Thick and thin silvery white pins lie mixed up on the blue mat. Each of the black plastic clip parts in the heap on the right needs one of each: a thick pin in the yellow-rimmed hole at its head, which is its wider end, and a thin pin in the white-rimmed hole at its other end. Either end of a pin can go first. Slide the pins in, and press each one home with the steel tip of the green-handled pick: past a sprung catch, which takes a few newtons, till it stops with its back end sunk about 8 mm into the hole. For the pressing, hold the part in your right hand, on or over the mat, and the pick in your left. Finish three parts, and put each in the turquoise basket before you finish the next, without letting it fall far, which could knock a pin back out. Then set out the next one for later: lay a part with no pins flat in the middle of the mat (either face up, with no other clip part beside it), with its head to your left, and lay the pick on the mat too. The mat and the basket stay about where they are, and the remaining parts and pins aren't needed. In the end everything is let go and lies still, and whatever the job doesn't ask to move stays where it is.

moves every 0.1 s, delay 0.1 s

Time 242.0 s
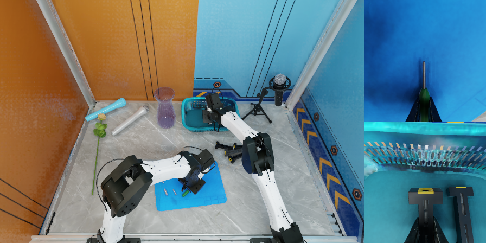C551 R538718440494578562600501509016 L514723342509599508571500430011

R499503499
R499503499
R499503499
R499503499
R499503499
R499503499
R499503499
R500503499499500499515 L500500500500500500517
R500503499499500499515 L500500500500500500517
R499503499499500499513 L500500500500500500514
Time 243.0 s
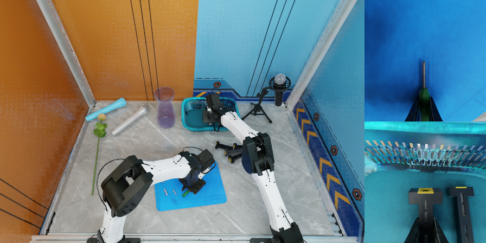C551 R539718440494578562600500509023 L514723342509599509571499429020

hold
R499498499
R499496500
R499482499 L500489500
